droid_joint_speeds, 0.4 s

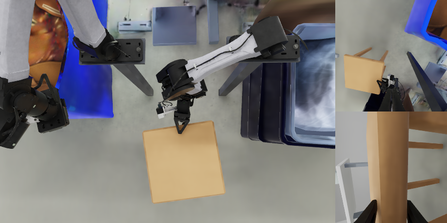R joints 109 204 85 80 -57 50, -239 25 -329, -93 14 -35, 36 4 -93, 41. L joints 152 75 49 -54 2 43, -208 342 83, -12 9 -99, 94 33 -8, 2. Camera -248 -2 711, 8 8 -99, 1 -100 -8

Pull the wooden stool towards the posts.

[-0.11, 0.01, -0.07, 0.05, -0.02, -0.06, 1.00, 0.00, 0.00, 0.00, 0.00, 0.00, 0.00, 0.98]
